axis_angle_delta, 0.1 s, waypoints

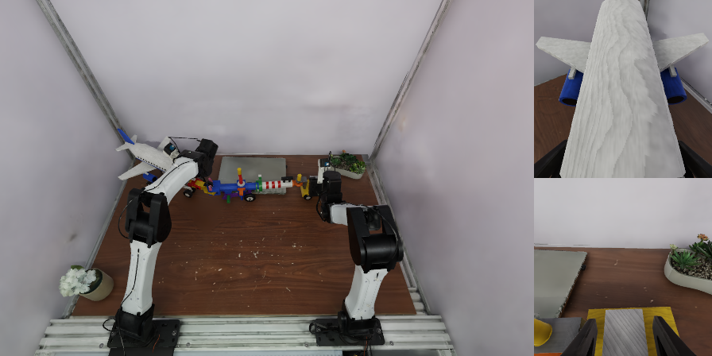R 519 -265 110, 91 7 -40, 7 -100 -1, 51. L 534 293 141, 42 75 -51, 87 -50 -2, 94. Camera -120 -53 896, 63 -1 -78, -1 -100 1

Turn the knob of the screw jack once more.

right position: -1.5 0.0 -3.1; rotation: -0.13 0.99 0.03 7.4; gripper: 5.1
left position: 0.1 0.1 2.0; rotation: 0.27 -0.91 -0.31 1.4; gripper: 9.4
